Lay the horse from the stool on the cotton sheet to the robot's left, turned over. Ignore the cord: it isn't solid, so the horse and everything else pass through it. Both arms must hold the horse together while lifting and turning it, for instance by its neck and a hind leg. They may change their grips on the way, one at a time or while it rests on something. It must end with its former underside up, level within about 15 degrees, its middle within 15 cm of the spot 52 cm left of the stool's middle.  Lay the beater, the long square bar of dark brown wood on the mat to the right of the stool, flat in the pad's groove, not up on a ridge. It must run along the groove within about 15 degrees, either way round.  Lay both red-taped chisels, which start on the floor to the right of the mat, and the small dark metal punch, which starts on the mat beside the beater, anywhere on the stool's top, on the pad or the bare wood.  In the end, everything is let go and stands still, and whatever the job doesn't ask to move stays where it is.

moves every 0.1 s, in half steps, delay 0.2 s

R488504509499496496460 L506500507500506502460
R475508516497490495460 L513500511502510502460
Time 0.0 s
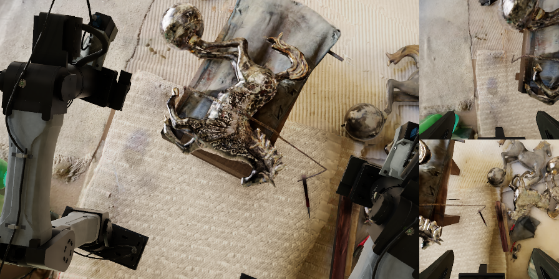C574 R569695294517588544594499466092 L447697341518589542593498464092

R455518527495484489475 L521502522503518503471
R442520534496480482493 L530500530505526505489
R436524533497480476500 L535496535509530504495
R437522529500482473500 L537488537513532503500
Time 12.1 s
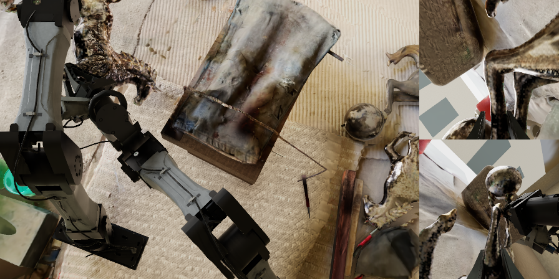C574 R422710351433495574555430545020 L404706393441560554508571430024

R495450477487490552490 L458512469488480548490
R500452475487490552490 L466516469486480546490
R507454476485492553490 L476522469482482547490
R509454475485492553490 L481522470482482547490
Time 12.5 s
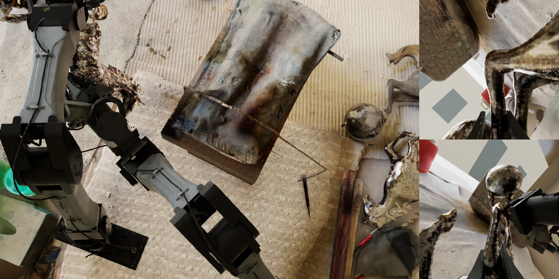C574 R419716349431493572562443553020 L400714391431556547501565424024

R513452476483492551490 L482524467480484548490
R515452476483492551490 L481524463480484548490
R517450478483492551490 L485524462478484548490
R519450477483492551490 L487524462478482548490
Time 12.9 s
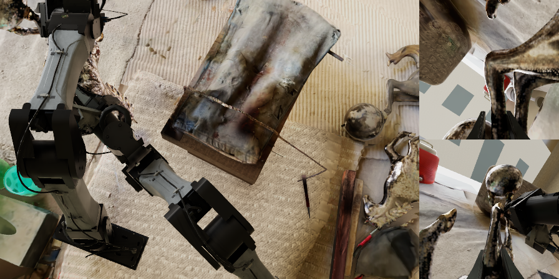C574 R421725347431493572568460561020 L401725388424552539494554416024

R521450477483492549490 L491524461476484549490
R526452478483492549490 L495526460478484548490
R528458477482492547490 L496528458476484549490
R532464480480492546490 L498532457476486549490
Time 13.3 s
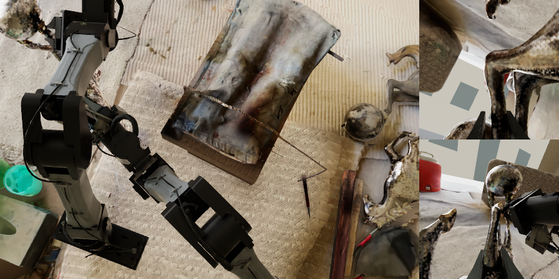C574 R424733344431495572571479567020 L403737385417547530489539408024

R527462484483492541490 L497522462482488545490
R522468487487494532490 L495510468489490540490
R517470492492498527490 L493494477494492534490
R512458497496498526490 L491476486499496533490
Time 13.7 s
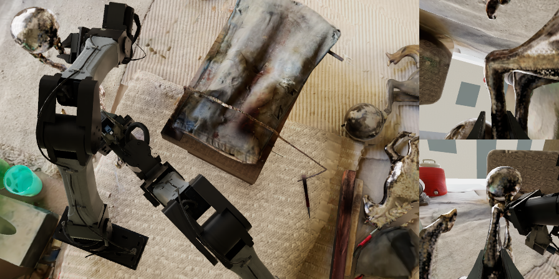C574 R428742341429500570570495571019 L405751380413544520489523403024

R512470499494500520490 L494478491501498531490
R513482501494502518490 L496486491500498529490
R515492501491502516490 L496492491498498527490
R513492501491502514490 L496492491500498525490
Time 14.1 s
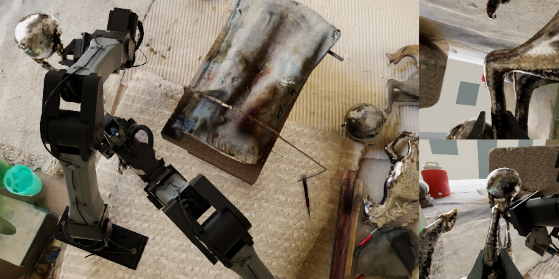C574 R429742340428498570570499572020 L406752378411542518490520403024

R512500499489500513490 L496498491499498523490
R512506499489500513490 L495502489499498521490
R514512499488502511490 L495506489497500521490
R514518499486502509490 L497510488496500519490
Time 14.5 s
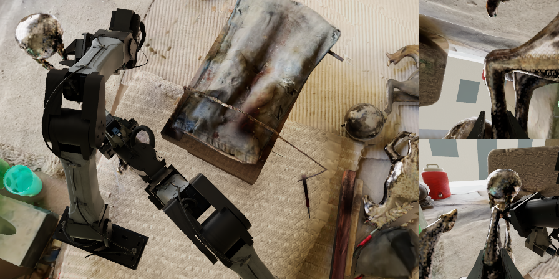C574 R429742340428497569570499572019 L406751378410540517490520403024

R516524498483502508490 L497516486494500520490
R516528498483502508490 L497520486494500518490
R516530498483502508490 L497520486493500516490
R514530497483502508490 L497520486493500516490
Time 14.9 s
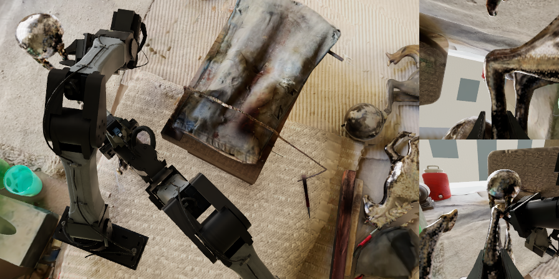C574 R430742340428496570570500572019 L406751378409539517490520403024

R514530497483502506490 L497520486493500514490
R514530499483502506490 L497520486493500514490
R514530497483500506490 L497520486493500514490
R514530497483502506490 L497520486493500514490
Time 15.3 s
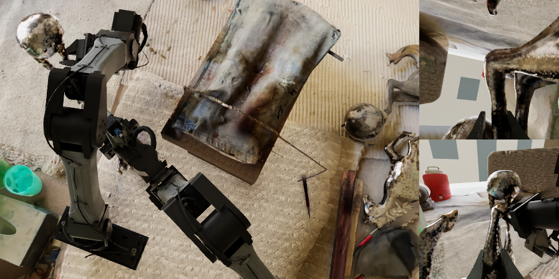C574 R430742340428496569570500572019 L406751378409538517490520403024

R514530499483502506490 L497520486493500514490
R512528499483502506490 L495520487493500514490
R510528498484500504490 L493520487492500512490
R508528498484500504490 L493520485492498512490
R505526497486500501490 L491520486494498512490
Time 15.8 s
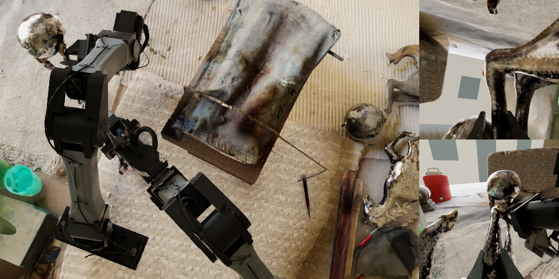C574 R430742340428495569569503572019 L407751378409536518489519403024

R505526497488500501490 L491520488496498511490
R503524497489500498490 L489520486494498510490
R503526497489500498490 L489520486494498510490
R502516498496500499490 L494510493497500505490
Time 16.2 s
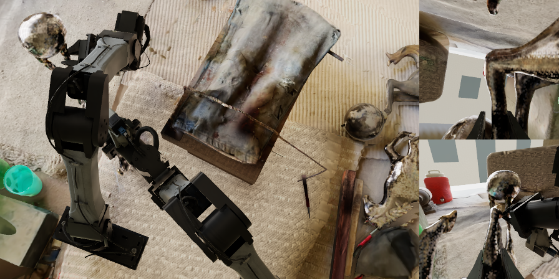C574 R431742340428495569569505572020 L407751378409537518489519403025

R500506500500500500490 L500500500500500500490
R500506500 L500502500500500500519
R500506500 L498502500502500500519
R498506498 L498500500500500502515
R493506495 L492488500497502513500
R490506494505498493490 L490480500496502517500
R490506494505498493490 L488478501494502518500
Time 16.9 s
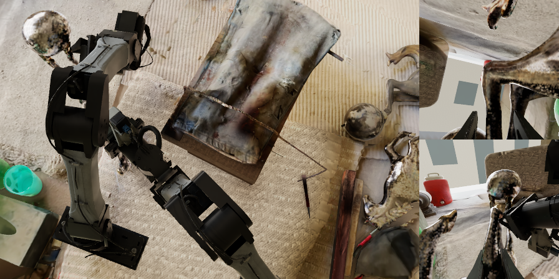C574 R432742341429494570570508571020 L408754378412543518492523403041

R488506494505498493490 L502472498494504518500
R490506494505498493490 L518468496494502518500
R491506496505498493490 L539452493499502513500
R493506497505500493490 L559438497510500506500
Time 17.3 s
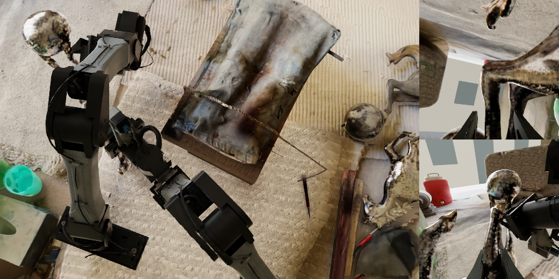C574 R432742341429494570570508571020 L410753376411542516490516402042

R496504499505500495490 L565434495515500501500
R496504501505500495490 L554426494522494491500
R496506501503500493490 L539422489524490480500
R496506501503500493490 L531414485525488474500
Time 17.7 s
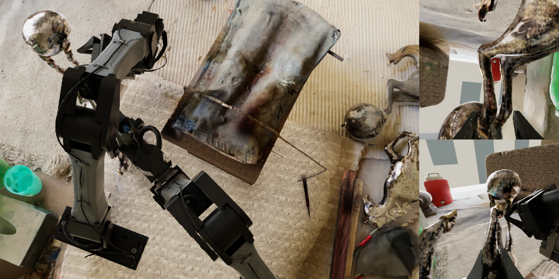C574 R432742340429494570569508571020 L420744373411543515490513401042

R496504501505500495490 L518404479529486465508
R496502501505500495490 L507400476531486458508
R496504501505500495490 L489412472530488454500
R496504501505500495490 L476424469528490453500
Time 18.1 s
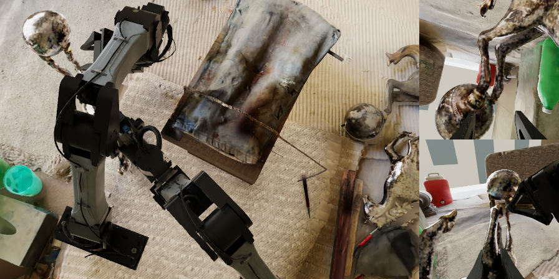C574 R432742340429494570569508571020 L423735370418555513499522402049

R496506501503500493490 L462442468529490454500
R496506501503500493490 L461460464525494457500
R496504501505500495490 L461478464524498462500
R496504501505500495490 L461484464524498464500
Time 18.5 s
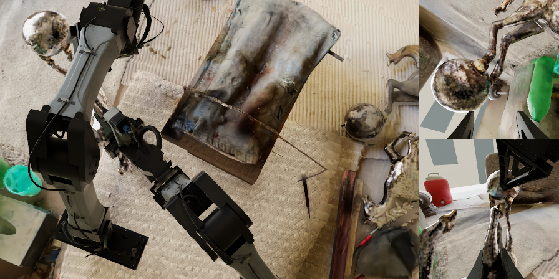C574 R432742340429494570569508571020 L418723366435573522516541410049

R496504501505500495490 L459492466525498467500
R496506501503500493490 L460496470530496469500
R496506501503500493490 L463506472530496470500
R496502501505500495490 L465512471532494470500
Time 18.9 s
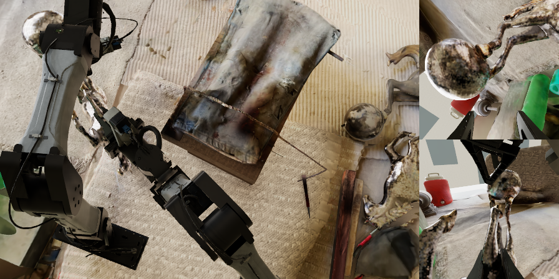C574 R432742340429494570569508571020 L410722363448579534530553421049

R496502501505500495490 L467520475533492472500
R496504501505500495490 L470524478533492472500
R496504501505500495490 L475532481532490470500
R496506501503500493490 L478534483534488468500
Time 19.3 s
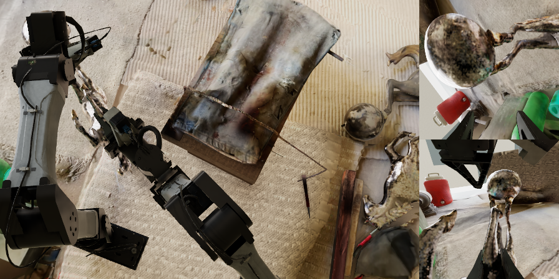C574 R432742340429494570569508571020 L404725360457577547543563435049

R496506501503500493490 L482538484533486466500
R496504501505500495490 L484540485533484464500
R496504501505500495490 L487544489532484462500
R496504501505500495490 L490544490532484460500
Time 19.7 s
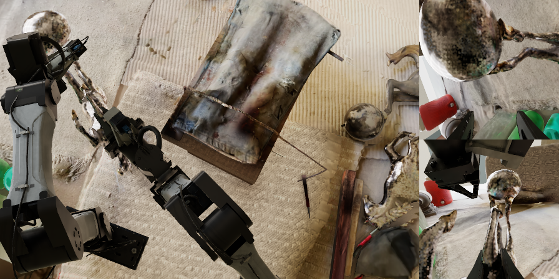C574 R432742340429494570569508571020 L399731359465574558559565452049

R496506501503500493490 L496546491529484456500
R496506501503500493490 L500544492529484454500
R496504501505500495490 L503542493526484453500
R496502501505500495490 L505544495524484451500
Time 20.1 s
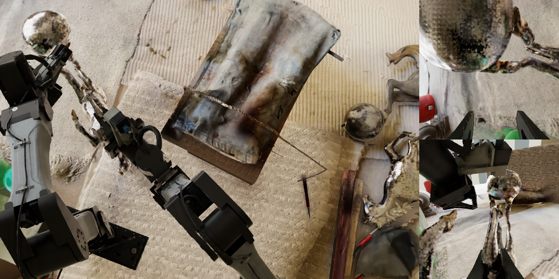C574 R432742340429494570569508571020 L396738359474570566575558468049

R496504501505500495490 L507546496521486450500
R496504501503500495490 L511552495519488448500
R496506501503500493490 L513552495517488447500
R496504501505500495490 L515548494516490445500
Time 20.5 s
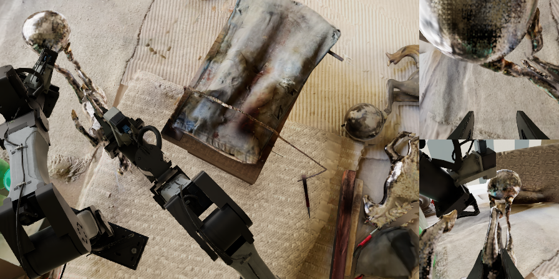C574 R432742340429494570569508571020 L396743360483566573588544480049

R496502501505500495490 L517544494516490443500
R496504501505500495490 L519542496514492443500
R496506501503500493490 L523540495512492444500
R496506501503500493490 L524538497511494442500
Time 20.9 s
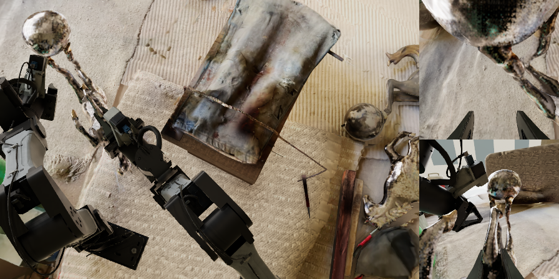C574 R432742340429494570569508571019 L397750361496562578597521489049

R496502501505500495490 L523534495509496442500
R496502501505500495490 L523534495509496440500
R496504501505500495490 L527530494507498441500
R496504501505500495490 L527528494505500441500
